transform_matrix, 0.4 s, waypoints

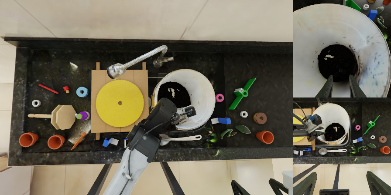R 281 -281 371, 47 -1 -88, 0 -100 2, 92. L 446 -164 127, 23 -66 -72, -94 -33 0, 31. Camera 459 -10 692, 8 -7 -99, -1 -100 6
right matrix: 0.881 -0.003 0.474 0.281 0.005 -1.000 -0.015 -0.281 0.474 0.015 -0.880 0.371; gripper: 0.092
left matrix: 0.232 -0.945 0.232 0.446 -0.678 -0.328 -0.658 -0.164 0.698 -0.004 -0.716 0.127; gripper: 0.031

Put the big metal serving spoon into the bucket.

right matrix: 0.882 -0.064 0.468 0.281 -0.078 -0.997 0.011 -0.275 0.466 -0.046 -0.884 0.354; gripper: 0.050
left matrix: 0.221 -0.946 0.239 0.443 -0.667 -0.325 -0.671 -0.149 0.712 -0.011 -0.702 0.150
